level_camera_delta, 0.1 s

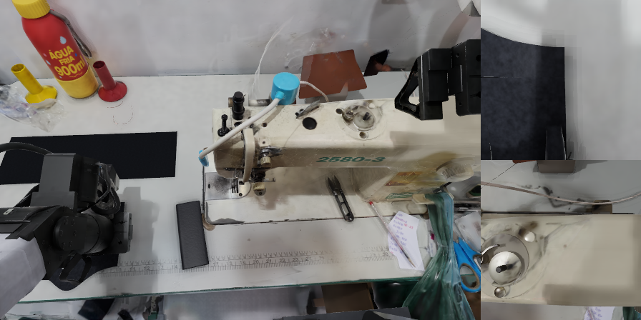R 246 245 220, -1 88 47, 100 -2 6, 92. L -215 537 131, -2 97 25, 100 1 7, 9. Camera 552, 3 88 48, 100 -4 0

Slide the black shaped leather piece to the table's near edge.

R500500500 L491490483499499500491
